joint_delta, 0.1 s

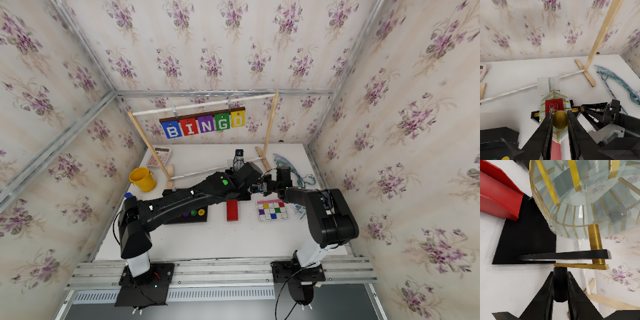R joints 7 100 42 17 -41 -87, 382 -148 81, 49 72 -50, 68 4 73, 18. L joints -60 112 102 -39 -46 -38, 352 -64 238, 85 -3 -53, -5 -100 -2, 21. Camera -56 -60 791, 64 -2 -77, -2 -100 1

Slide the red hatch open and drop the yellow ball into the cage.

R501500500493502498495 L500564556528472499495
